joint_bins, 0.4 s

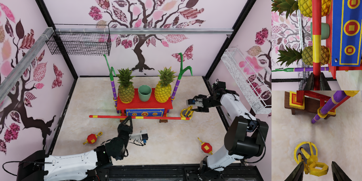R joints -15 95 73 -54 -35 -105, 356 -298 144, 33 50 -80, 92 -1 38, 50. L joints -70 56 21 35 -55 91, 221 90 237, 96 -27 -1, 0 3 -100, 12. Camera -118 65 880, 63 -1 -77, -1 -100 0

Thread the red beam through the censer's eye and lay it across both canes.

128 129 129 127 128 128 27 128 128 128 128 128 128 0
